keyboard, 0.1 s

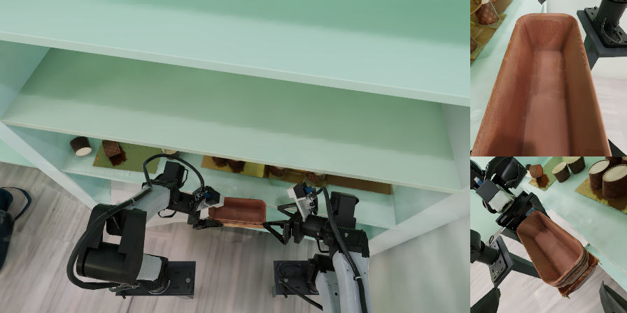R 124 782 236, -83 42 36, 55 54 64, 91. L -33 853 272, 86 50 -7, -7 -2 -100, 74. Camera 917, 1 88 48, 100 -2 0

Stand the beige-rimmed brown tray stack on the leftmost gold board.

R> r3 w1 k3 e2 j1 L> d1 r2 i1 q1 j1 x4
